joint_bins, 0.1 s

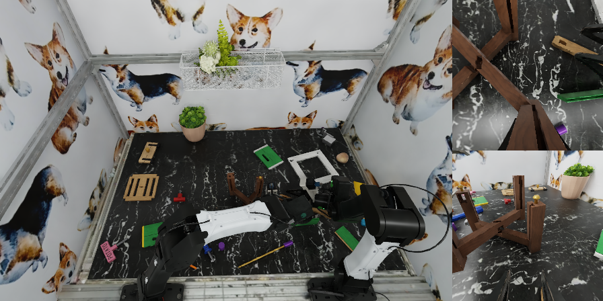R joints -8 100 27 36 -74 -36, 308 -183 88, 34 92 -18, 94 -34 -1, 34. L joints -70 116 96 -53 -24 -66, 215 -98 112, 47 -10 -88, -4 -99 9, 26. Camera -130 61 891, 64 -1 -76, -3 -100 -1

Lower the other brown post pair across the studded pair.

128 128 128 128 128 128 94 128 128 128 128 128 128 0
